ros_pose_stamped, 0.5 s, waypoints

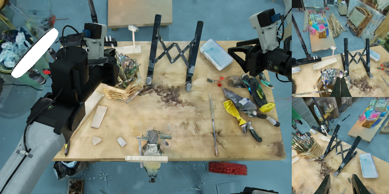R 404 -250 255, 67 55 -50, 53 -82 -19, 36. L 412 82 266, 80 -43 -41, -40 -90 15, 3. Camera 65 22 816, 37 -3 -93, -8 -100 0
right_pose: {position: {x: 0.4043, y: -0.2501, z: 0.2549}, orientation: {x: -0.844, y: -0.199, z: -0.447, w: 0.220}}
right_gripper: {position: 0.0359}
left_pose: {position: {x: 0.4122, y: 0.0817, z: 0.2660}, orientation: {x: 0.829, y: -0.135, z: 0.513, w: 0.176}}
left_gripper: {position: 0.0031}

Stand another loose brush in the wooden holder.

right_pose: {position: {x: 0.4044, y: -0.2501, z: 0.2549}, orientation: {x: -0.844, y: -0.198, z: -0.448, w: 0.219}}
right_gripper: {position: 0.0361}
left_pose: {position: {x: 0.4124, y: 0.0798, z: 0.2512}, orientation: {x: 0.830, y: -0.136, z: 0.512, w: 0.175}}
left_gripper: {position: 0.0000}
